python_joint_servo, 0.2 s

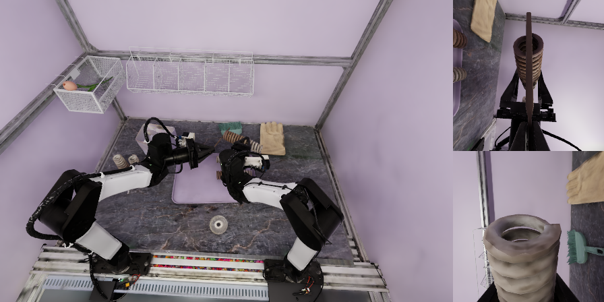R joints 44 98 51 37 62 98, 408 -127 220, 94 -34 -9, -8 2 -100, 47. L joints -26 93 49 37 41 -91, 358 8 234, 38 -92 -10, 14 -6 99, 5. Camera -107 -62 824, 62 1 -79, 4 -100 1
right.servo_j([0.762, 1.712, 0.891, 0.651, 1.086, 1.708])
right.gripper.move(0.047)
left.servo_j([-0.454, 1.615, 0.850, 0.640, 0.724, -1.581])
left.gripper.move(0.005)

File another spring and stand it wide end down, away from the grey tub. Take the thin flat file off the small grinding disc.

right.gripper.move(0.001)
left.servo_j([-0.458, 1.544, 0.776, 0.648, 0.744, -1.583])
left.gripper.move(0.000)
